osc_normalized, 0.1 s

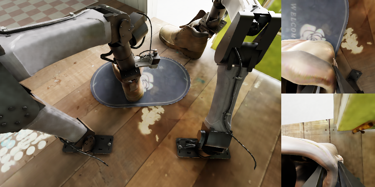R 538 -318 145, 38 -20 -90, -69 -71 -13, 32. L 228 49 146, 6 -15 -99, -95 -32 -1, 29. Camera -81 -4 546, 52 5 -85, 4 -100 -3

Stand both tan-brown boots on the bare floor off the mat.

[-0.003, -0.003, 0.013, 0.000, 0.000, 0.000, 1.00, -0.001, 0.000, 0.016, 0.000, 0.000, 0.000, 1.00]
